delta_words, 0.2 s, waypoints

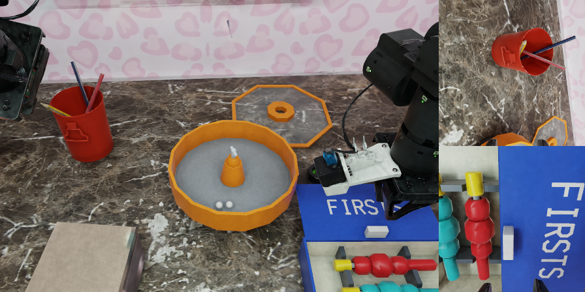R 235 418 316, 0 100 0, -1 0 100, 31. L -237 279 384, -13 78 61, 19 -58 79, 27. Camera 543, 0 70 71, 100 0 0

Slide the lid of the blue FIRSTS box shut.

R left 1 down 24 tipaway 0 open 1 L right 0 tipaway 0 open 1
